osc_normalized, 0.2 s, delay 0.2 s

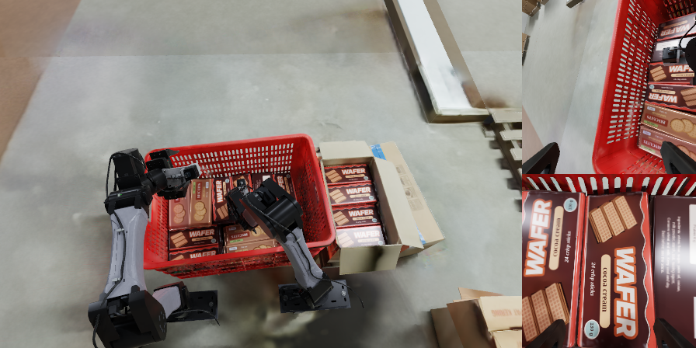R 357 6 214, 57 9 -82, 10 -99 -4, 77. L 352 167 545, 67 -44 -60, -72 -20 -66, 91. Camera -86 -44 1294, 47 -2 -88, -7 -100 -1

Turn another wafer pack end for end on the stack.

[-0.001, 0.003, 0.005, -0.005, -0.005, 0.006, -0.67, 0.000, 0.000, 0.000, 0.000, 0.000, 0.000, -1.00]
